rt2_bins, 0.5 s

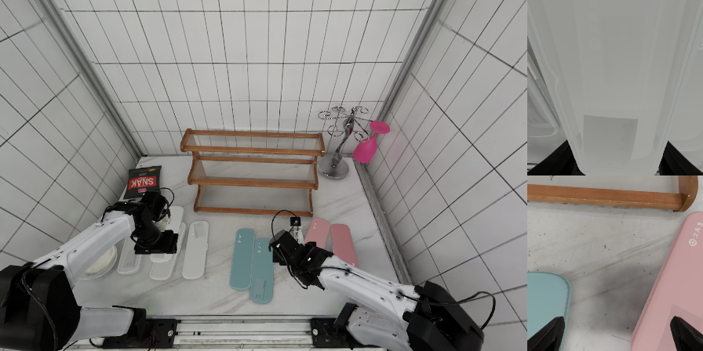R 236 -161 61, 60 -1 -80, -1 -100 0, 93. L 224 282 68, -2 1 -100, 1 -100 -1, 72. Camera -56 -59 791, 65 0 -76, -1 -100 0

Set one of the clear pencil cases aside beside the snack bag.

0 127 126 127 128 128 127 0 176 144 127 129 128 129 167
